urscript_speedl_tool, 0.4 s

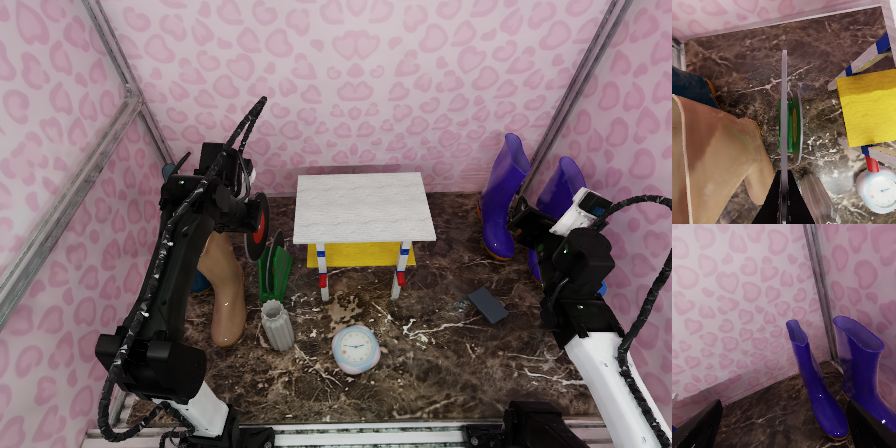R 400 535 470, 22 7 97, 92 33 -23, 93. L -206 590 499, 7 86 50, 99 1 -14, 3. Camera 892, -2 77 64, 100 2 0

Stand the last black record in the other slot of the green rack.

speedl(in_tool([0.000, 0.000, 0.000, 0.00, 0.00, 0.00]), a=5) # right
rq_move(0) # right
speedl(in_tool([-0.033, -0.001, 0.055, 0.01, 0.02, -0.02]), a=5) # left
rq_move(255) # left
